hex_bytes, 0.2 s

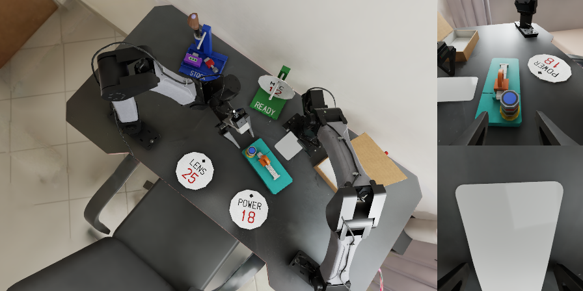R 281 938 208, -1 100 0, 65 1 -76, 92. L 82 862 188, 58 34 -74, -79 0 -62, 54. Camera 952, 0 98 19, 100 0 0

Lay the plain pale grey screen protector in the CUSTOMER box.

7FD8077F97E67E980965A80080080080080080065F
